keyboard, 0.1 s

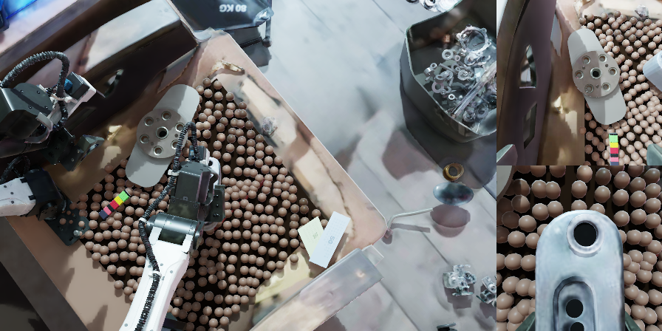R -91 1026 165, 13 90 42, 99 -12 -6, 54. L -302 845 260, 40 83 39, 69 0 -72, 93. Camera 1123, 0 98 21, 100 0 0

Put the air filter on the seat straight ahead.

R> a14 f1 s1 e2 x24
